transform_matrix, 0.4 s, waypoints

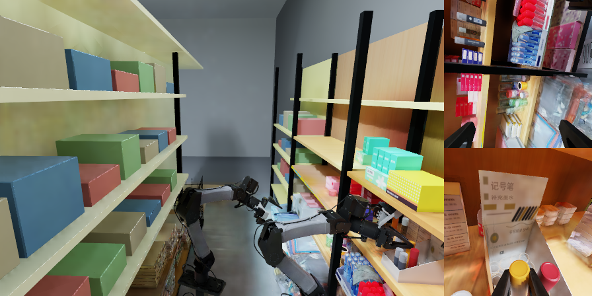R 51 -518 93, -14 -98 -16, -98 12 16, 20. L 224 -53 15, 7 -90 -43, -31 39 -87, 92. Camera -841 -213 574, 91 37 -21, 38 -93 0
right matrix: 0.137 -0.980 -0.143 0.051 -0.175 0.118 -0.977 -0.518 0.975 0.159 -0.156 0.093; gripper: 0.020
left matrix: -0.949 -0.309 0.069 0.224 -0.191 0.388 -0.902 -0.053 0.252 -0.868 -0.427 0.015; gripper: 0.092

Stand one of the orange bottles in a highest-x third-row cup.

right matrix: 0.096 -0.984 -0.153 0.050 -0.164 0.136 -0.977 -0.521 0.982 0.119 -0.149 0.089; gripper: 0.000
left matrix: -0.949 -0.309 0.065 0.223 -0.190 0.397 -0.898 -0.053 0.251 -0.864 -0.435 0.015
